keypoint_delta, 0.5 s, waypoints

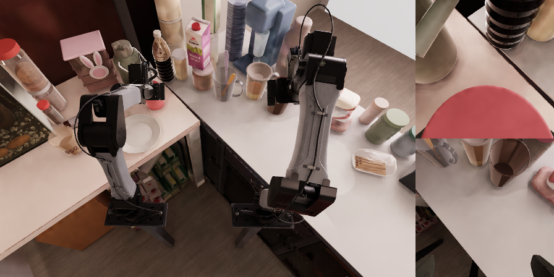R 224 542 457, 2 88 48, 100 -2 0, 92. L -249 771 691, 1 73 69, 100 0 -2, 85. Camera 849, -1 86 51, 100 1 0

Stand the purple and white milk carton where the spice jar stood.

R462534513503487525503486522 L498460479509498500494498502
